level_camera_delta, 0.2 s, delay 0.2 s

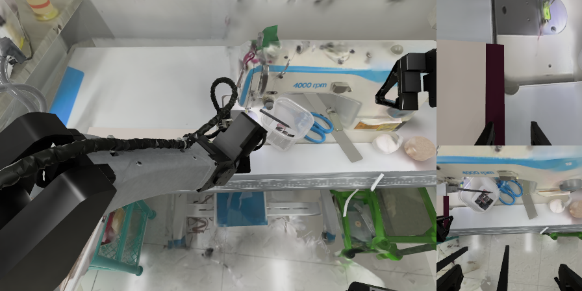R 287 257 236, -1 89 46, 100 0 1, 93. L 42 543 292, 16 82 54, 98 -18 -2, 36. Camera 566, 2 86 51, 100 -2 0

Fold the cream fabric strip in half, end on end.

L495516491497500502495
